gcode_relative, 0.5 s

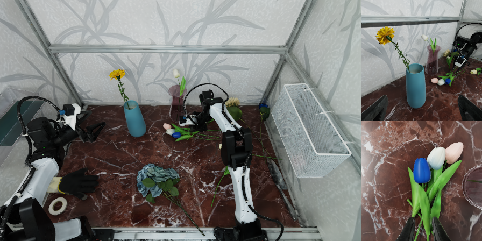R 498 -118 76, 9 49 -86, 97 15 19, 21. L 378 282 299, 76 -64 -10, -64 -76 2, 94. Camera -115 -63 885, 64 0 -77, 0 -100 0

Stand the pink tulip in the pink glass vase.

T1 G91 G1 X15.5 Y30.2 Z-13.1 A-2.9 B5.8 C-18.6 S19.5
T2 G91 G1 X0.0 Y0.0 Z0.0 A0.0 B0.0 C0.0 S94.8
